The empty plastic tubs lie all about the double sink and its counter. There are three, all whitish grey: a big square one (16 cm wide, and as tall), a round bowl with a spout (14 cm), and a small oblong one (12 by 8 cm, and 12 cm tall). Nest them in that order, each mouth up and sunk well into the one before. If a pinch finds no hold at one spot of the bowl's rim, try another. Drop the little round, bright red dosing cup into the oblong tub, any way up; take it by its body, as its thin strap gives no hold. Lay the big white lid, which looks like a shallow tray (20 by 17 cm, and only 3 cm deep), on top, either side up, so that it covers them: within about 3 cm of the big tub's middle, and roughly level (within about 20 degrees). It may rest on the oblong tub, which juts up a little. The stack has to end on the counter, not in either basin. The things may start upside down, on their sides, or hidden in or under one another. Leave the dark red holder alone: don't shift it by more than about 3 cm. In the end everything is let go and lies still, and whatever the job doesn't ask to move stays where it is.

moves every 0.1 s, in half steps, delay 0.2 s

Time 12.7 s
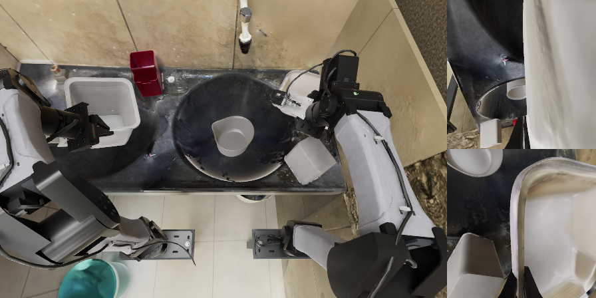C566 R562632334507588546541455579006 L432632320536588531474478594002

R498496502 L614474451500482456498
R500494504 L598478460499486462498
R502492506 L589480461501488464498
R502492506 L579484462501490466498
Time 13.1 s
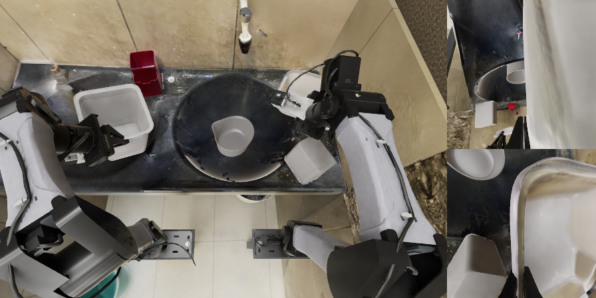C566 R561631333505588547541456580006 L444630313545582536462481591002

R502492506 L576486460500492470498
R502494506 L567484465500494472498
R502498504 L563484467500496474498
L557486471500498476498
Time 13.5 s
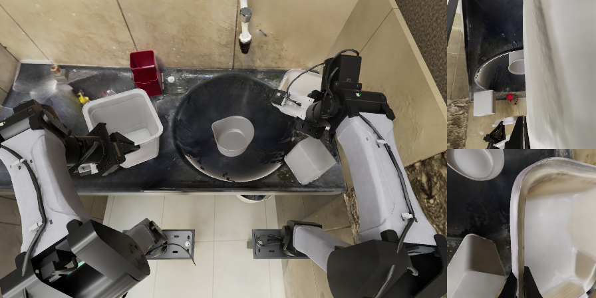C566 R561631333505588547541455580006 L451630309551577539457484589002

L555488470500498476498
L552488472500498478498
L553488470498498478498
L550486472498498478498
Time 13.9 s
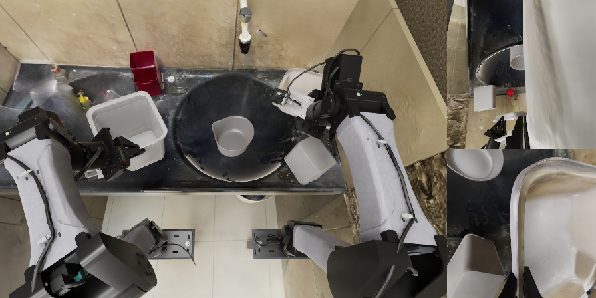C566 R561630334505588547541455579006 L455629307554574541454485588002

L548486474498498478498
L544488478498500480498
L540488479497500482498
L536488481497500484498
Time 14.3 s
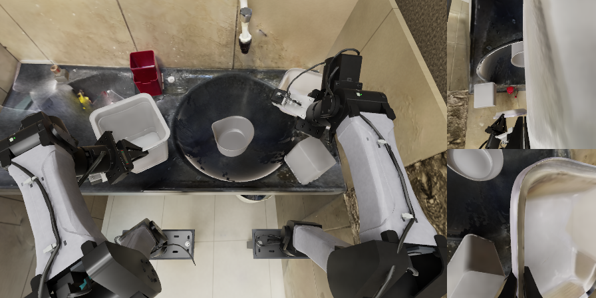C566 R561630334505588547541455579006 L457629305555572542453486587002

L536488481497500484498
L536488481497500484498
L531490485499500486498
L523494490499500490498
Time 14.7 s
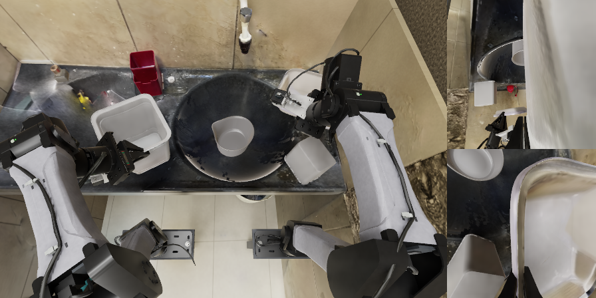C566 R561631334505588547541455579006 L458629304557571542452487587002

L510496495498500494498
L504498498
hold
hold
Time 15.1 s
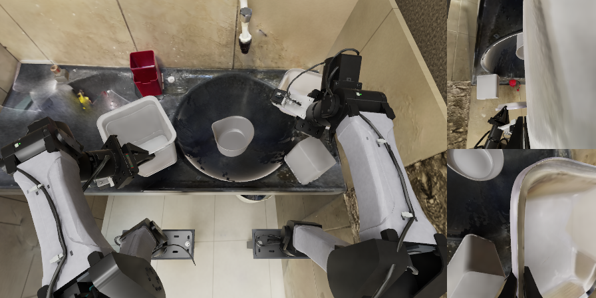C566 R561631334505588547541455579006 L462628303561568541452491587002

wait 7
L498516502
L498530502
L498540502
L496540504
L493532507
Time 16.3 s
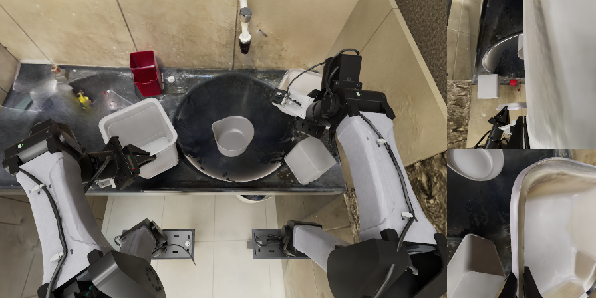C566 R561631334505588547541455579006 L463630302562568540451493587002

L493522509504500504498
L493518509
L493520507
L494524505
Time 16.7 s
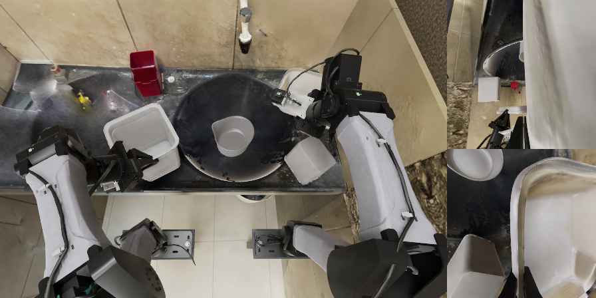C566 R561631334505588547541455579006 L463634302562568540452493587002

L496526506
L494524505
L494518505502500504538
L494512505502500504538
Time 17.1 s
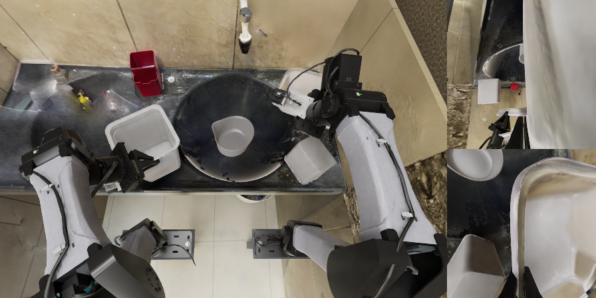C566 R561631334505588547541455579006 L463636302562568540452493587002

L494512505502500502525
L496512502
L496512502
L498512500
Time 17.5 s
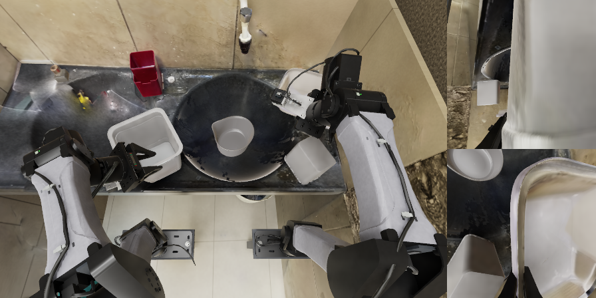C566 R561631334505588547541455579006 L463637303561568541452491587039

L496510500
L496506500
L498504500
L498504500
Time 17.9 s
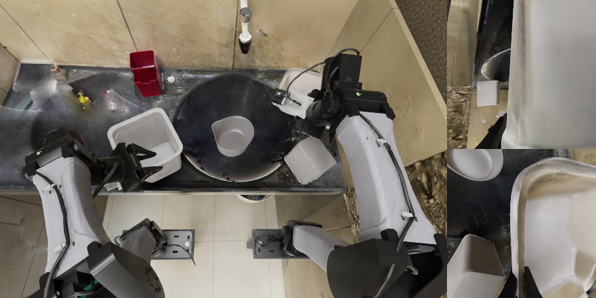C566 R561631334505588547541455579006 L462638303562568541452492587039

hold
hold
hold
hold
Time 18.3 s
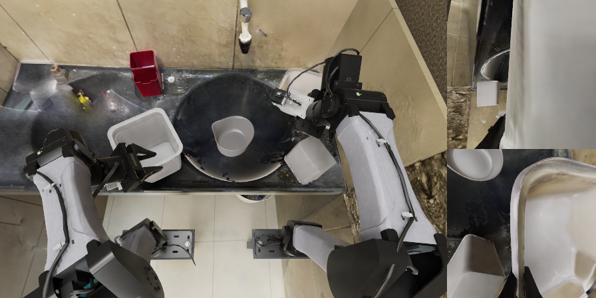C566 R561631334505588547541455579006 L462638303562568540452492587039

L489472493501494508500
L477442486503490514500
L479414488508492523500
L485398489512498527500
L510420495512516527500
L526444502510530525500
L539464509510540525500
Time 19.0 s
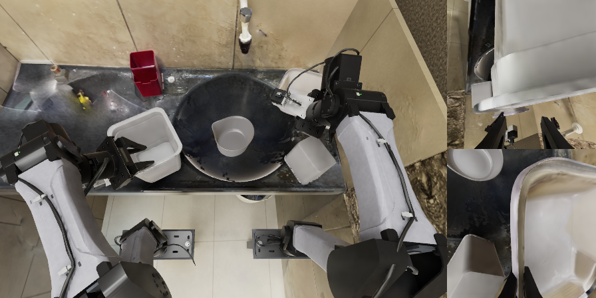C566 R561631334505588547541455579006 L459627303553571547451480585039

L539468517514544525500
L534472523518544528500
L530474529522544530500
L527476534526544530500
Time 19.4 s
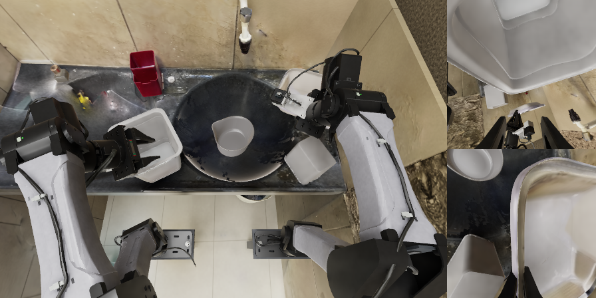C566 R561631334505588547541455579006 L466622305555574540471472592039

L525476538528544530500
L523480542530544531500
L523482542532546531500
L523486542534548529500
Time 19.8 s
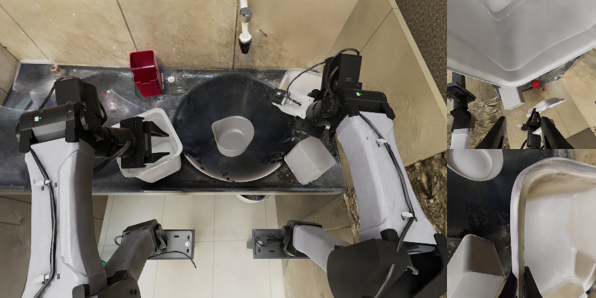C566 R561631334505588547541455579006 L473620308556577531496465594039

L525488542536548529500
L525490542536548527500
L526492544538548527500
L524494546538550525500
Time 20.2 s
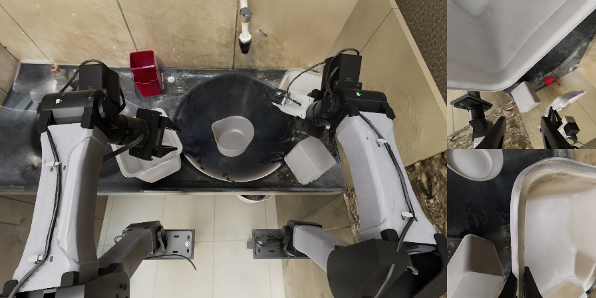C566 R561631334505588547541455579006 L478621311555580525523458588039

L526496546538550525500
L526498546538550525500
L528500546540552523500
L526502546540552523500
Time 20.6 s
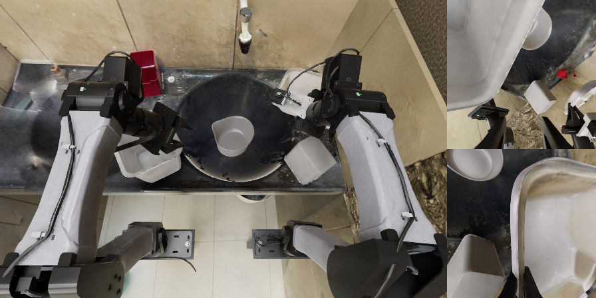C566 R561631334505588547541455579006 L483624314553583519547453575039

L526504548542552522500
L528506548542552522500
L530508549543552520500
L530514547541552519500
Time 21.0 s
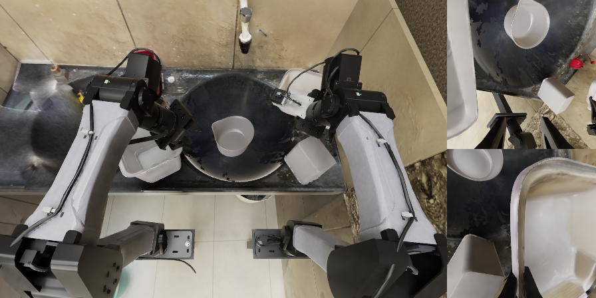C566 R561631334505588547541455579006 L488627317550585516567450555039

L530520547541554519500
L528524544539554519500
L529530542539554519500
L529536540537554517500
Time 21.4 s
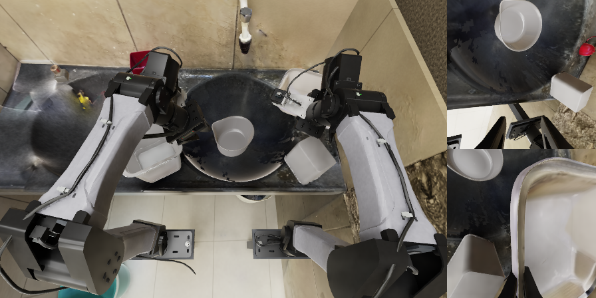C566 R561631334505588547541455579006 L493632321548587514582450529039

L529540538537554517500
L529542536537554517500
L531544537537554517500
L531544537537556517500
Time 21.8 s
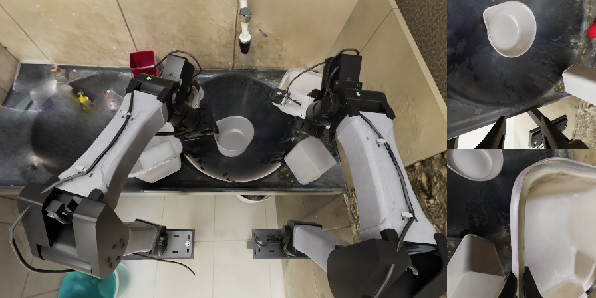C566 R561631334505588547541455579006 L498638324545588513589454501039

L531546539537556515500
L529548538537556515500
L529550536537556513500
L531550535537556513500
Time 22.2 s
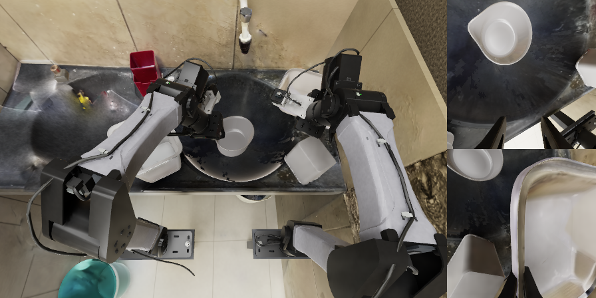C566 R561631334505588547541455579006 L502646326542590511588462473039

L531550535537556513500
L531552535537556513500
L531552535537556511500
L529554535537556511500
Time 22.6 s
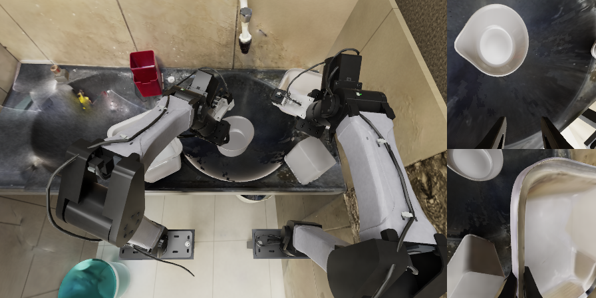C566 R561631334505588547541455579006 L506655328540591510580471447039

L531554535537556511500
L531556535537558511500
L531556533537558509500
L530552531535554509500
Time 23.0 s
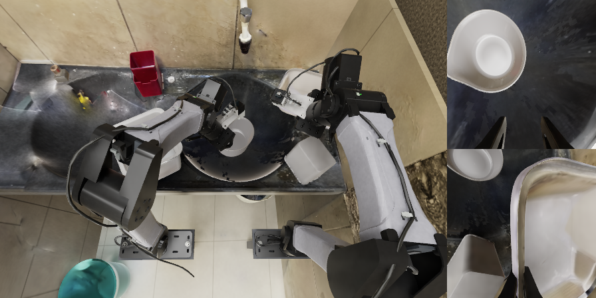C566 R561631334505588547541455579006 L510665330538592510564481426039

L526544528534548507500
L524536528532542507500
L518522526526530504500
L518518524522526504500
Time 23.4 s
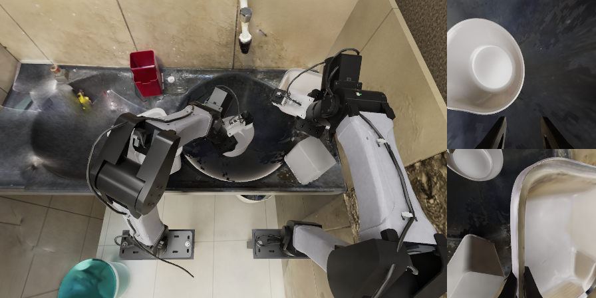C566 R561631334505588547541455579006 L513674331537592511545492411039

L516516519520522504500
L517520517518522503500
L515520515516520503500
L515520515516518503500
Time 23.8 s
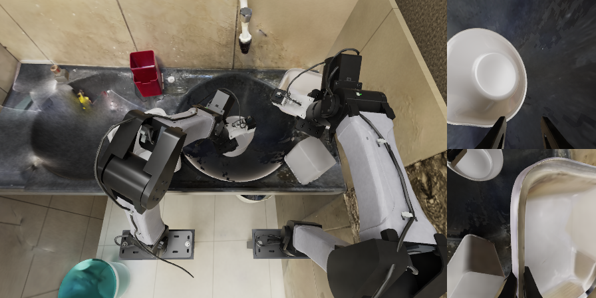C566 R561631334505588547541455579006 L514677333538592513534499406039

L515520513516518503500
L513518513514518503500
L511512513512514503500
L509506513510508503500
